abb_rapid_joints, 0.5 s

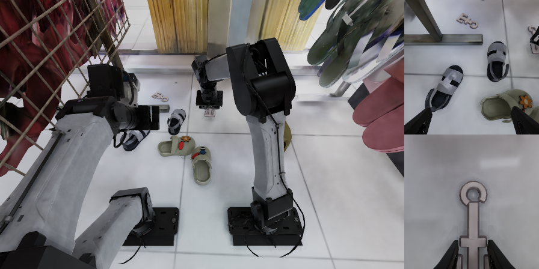R joints 21 122 86 -37 11 25, 447 -32 25, 35 -7 -94, -10 -99 3, 35. L joints 8 50 40 -40 5 6, 260 189 158, 66 0 -75, 0 -100 0, 95. Camera -113 -1 561, 61 1 -79, 0 -100 -1
T_ROB_R: MoveAbsJ [21.1,121.7,86.1,-36.8,10.9,24.5], vmax, fine, tool0;
T_ROB_R: g_MoveTo 35.1;
T_ROB_L: MoveAbsJ [7.6,50.0,40.3,-39.7,5.0,5.6], vmax, fine, tool0;
T_ROB_L: g_MoveTo 94.6;

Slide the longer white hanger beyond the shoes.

T_ROB_R: MoveAbsJ [23.9,129.5,100.7,-34.9,0.0,-0.8], vmax, fine, tool0;
T_ROB_R: g_MoveTo 15.5;
